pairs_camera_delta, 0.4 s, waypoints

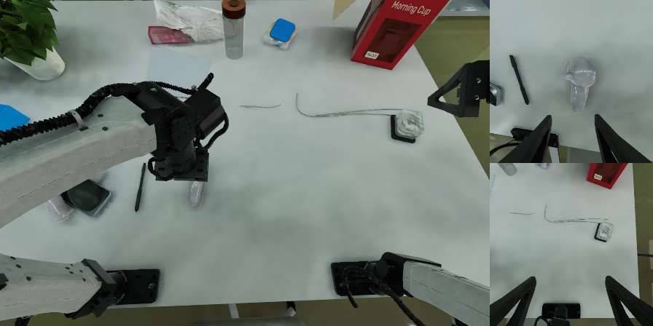R 350 -103 316, -2 -12 99, 100 -4 1, 94. L -142 29 487, -16 37 92, 99 4 15, 59. Camera 559, 1 -41 -91

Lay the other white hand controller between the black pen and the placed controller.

R: position x=+0 y=+0 z=+0 | L: position x=-154 y=+26 z=-24 rotation rx=+2.4 ry=+0.9 rz=-18.0 grip=+1
